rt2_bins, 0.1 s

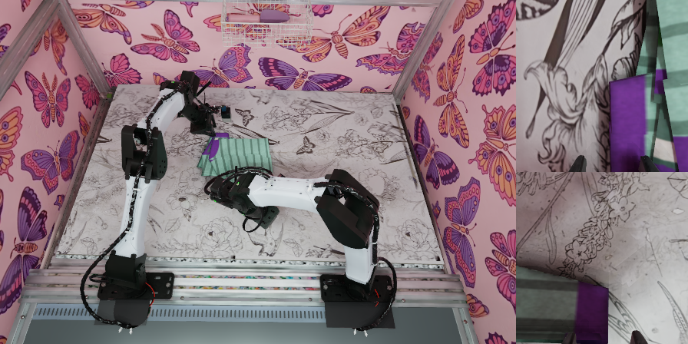R 203 -51 57, 28 -28 -92, -65 -76 2, 31. L 531 134 32, 12 -45 -88, -99 -1 -13, 32. Camera -183 -13 926, 52 -1 -86, 1 -100 2

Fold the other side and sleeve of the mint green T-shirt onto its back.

0 128 128 128 128 128 128 166 128 128 128 128 128 128 166
